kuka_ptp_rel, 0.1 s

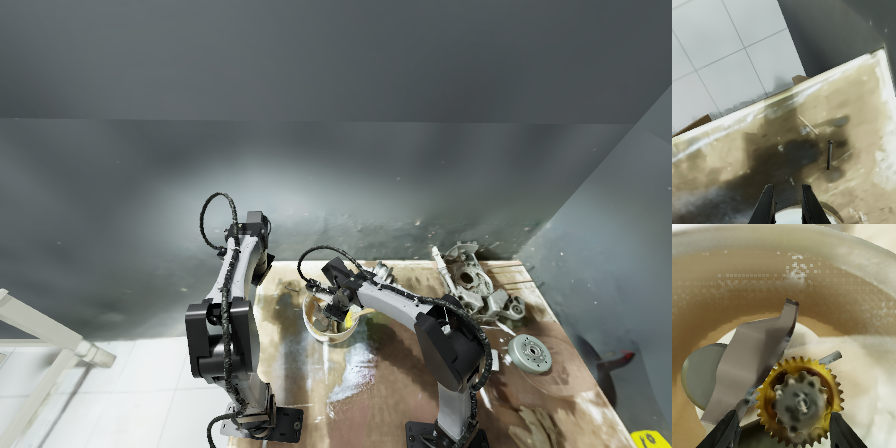R joints 44 113 78 -37 -5 -25, 303 83 54, 17 28 -94, 93 -35 7, 56. L joints 10 96 83 -70 -8 -64, 323 313 154, 10 17 -98, 96 -27 6, 19. Camera -79 66 854, 68 4 -73, 9 -100 3

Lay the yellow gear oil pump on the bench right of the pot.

R: PTP_REL {A1 0.03, A2 0.30, A3 0.04, A4 0.29, A5 0.01, A6 0.10}
R: GRIP(54.7)
L: GRIP(19.2)
